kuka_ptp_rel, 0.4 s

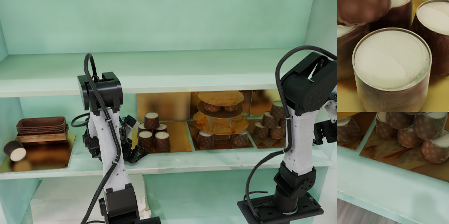R joints -87 80 53 -72 -51 -100, 142 -411 141, 77 14 -62, 17 -98 -1, 91. L joints 6 115 46 16 57 48, 390 133 12, 42 -79 -44, -88 -47 0, 92. Camera -571 253 680, 85 -21 -48, -24 -97 0

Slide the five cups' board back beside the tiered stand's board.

R: GRIP(91.8)
L: PTP_REL {A1 -0.03, A2 0.53, A3 0.63, A4 -0.05, A5 0.03, A6 -0.11}
L: GRIP(91.7)
